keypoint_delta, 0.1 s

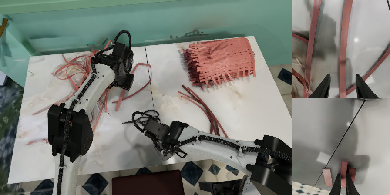R 88 750 104, 2 100 0, 81 -2 59, 9. L -99 724 386, 9 97 22, 95 -1 -32, 43. Camera 763, 0 92 40, 100 0 0

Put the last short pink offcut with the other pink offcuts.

R499475497488499494502500504 L499506500495501502504500499
